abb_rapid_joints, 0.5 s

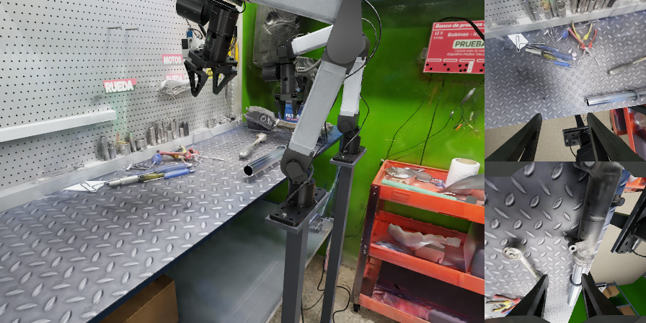R joints 3 90 73 -80 -7 90, 241 -196 124, -14 12 -98, -99 -5 13, 50. L joints 20 73 88 -84 12 27, 246 282 268, 41 -7 -91, -17 -99 0, 65. Camera -231 826 352, 53 -77 -36, -83 -56 0
T_ROB_R: MoveAbsJ [3.2,90.3,73.0,-80.1,-7.3,89.8], vmax, fine, tool0;
T_ROB_R: g_MoveTo 49.7;
T_ROB_L: MoveAbsJ [20.2,72.9,88.4,-84.0,11.7,27.5], vmax, fine, tool0;
T_ROB_L: g_MoveTo 64.8;

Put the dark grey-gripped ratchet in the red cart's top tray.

T_ROB_R: MoveAbsJ [24.1,109.0,92.9,-75.1,-1.4,100.9], vmax, fine, tool0;
T_ROB_R: g_MoveTo 50.2;
T_ROB_L: g_MoveTo 65.0;
